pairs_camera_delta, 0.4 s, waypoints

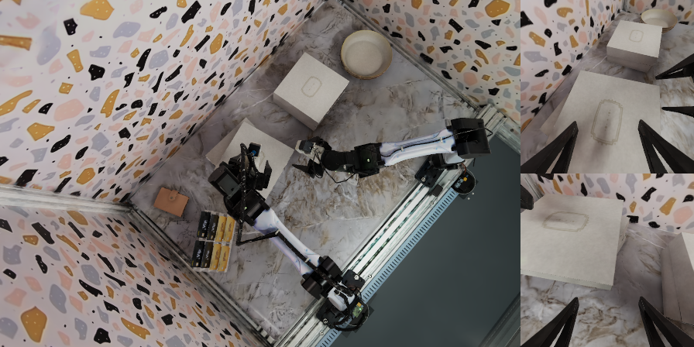R 134 -63 1076, -76 -19 62, 35 -93 14, 80. L -23 -38 996, 18 -62 77, 97 26 -2, 81. Camera 1164, 0 -16 -99

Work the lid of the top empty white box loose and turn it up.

R: position x=+1 y=+2 z=+0 rotation rx=+0.0 ry=+0.0 rz=-0.3 grip=-1 | L: position x=+7 y=+2 z=+18 rotation rx=-1.6 ry=+2.4 rz=+2.4 grip=-1
